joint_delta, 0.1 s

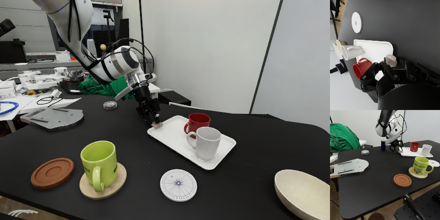R joints 23 64 -29 -79 -2 119 36, 629 -98 33, -31 -48 -82, 41 71 -57, 54. Camera 33 -261 392, 89 17 -43, 20 -98 3

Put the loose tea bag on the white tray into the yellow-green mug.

R504519493526488484518501
